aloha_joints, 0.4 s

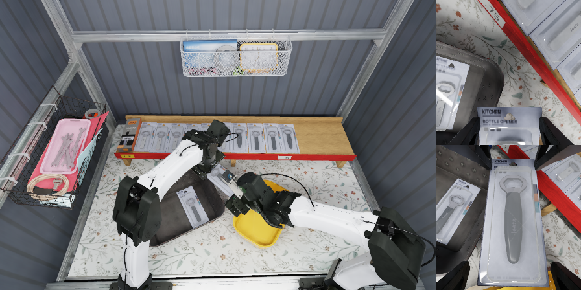R joints 51 86 52 -11 15 -7, 293 -13 136, 62 37 -69, 69 -68 25, 89. L joints -33 114 102 -62 -12 -78, 393 85 148, 34 0 -94, 68 -69 25, 67. Camera -107 54 902, 62 -1 -78, -2 -100 -1
[-0.580, 1.983, 1.783, -1.082, -0.203, -1.356, 0.72, 0.885, 1.503, 0.911, -0.189, 0.254, -0.126, 0.95]

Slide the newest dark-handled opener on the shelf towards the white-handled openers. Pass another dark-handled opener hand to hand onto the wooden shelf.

[-0.580, 1.983, 1.783, -1.082, -0.203, -1.356, 0.58, 0.879, 1.552, 0.945, -0.141, 0.264, -0.131, 0.95]
